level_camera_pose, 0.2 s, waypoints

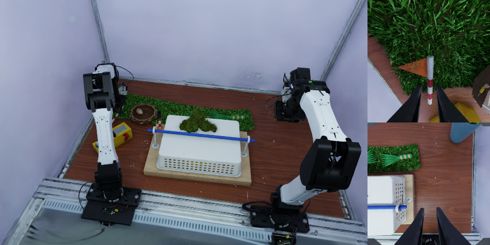R 384 657 684, 6 90 43, 99 0 -14, 26. L -323 851 932, 0 100 0, 96 0 -29, 30. Camera 882, 1 71 71, 100 -1 0
R596664421506590543599500486026 L419713483500600500596500471030

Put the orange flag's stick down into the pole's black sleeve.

R596664421506590543599500485026 L419715483500600500596500471030
